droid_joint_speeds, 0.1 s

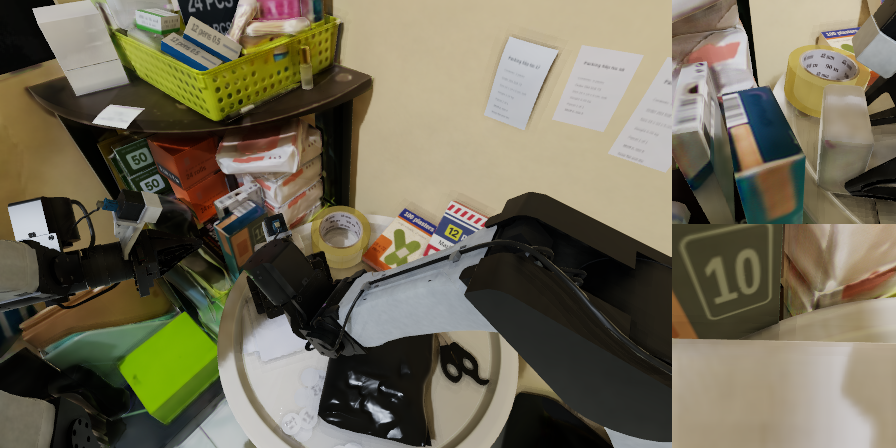R joints 63 127 73 15 28 20, 320 137 28, 73 39 -56, 47 -88 0, 80. L joints 24 88 26 13 70 49, 307 272 101, 58 -77 -26, -80 -60 -4, 0. Camera -28 12 534, 68 7 -73, 9 -100 -1

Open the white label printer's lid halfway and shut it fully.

[0.01, 0.01, 0.03, -0.02, 0.00, 0.01, 0.26, -0.03, -0.46, 0.29, -0.34, -0.61, -0.53, 1.00]
